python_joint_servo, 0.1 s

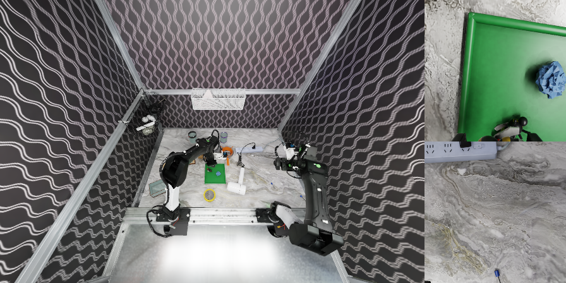R joints -18 57 64 -64 -11 -16, 241 -351 228, 57 0 -82, 0 -100 0, 93. L joints -32 113 89 -59 11 47, 319 62 75, 0 -21 -98, -99 -16 4, 45. Camera -126 58 887, 63 1 -78, 1 -100 -1
right.servo_j([-0.321, 0.993, 1.115, -1.111, -0.192, -0.271])
right.gripper.move(0.093)
left.servo_j([-0.561, 1.974, 1.545, -1.028, 0.185, 0.824])
left.gripper.move(0.045)

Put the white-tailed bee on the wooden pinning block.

left.servo_j([-0.528, 1.954, 1.596, -1.039, 0.126, 0.584])
left.gripper.move(0.044)
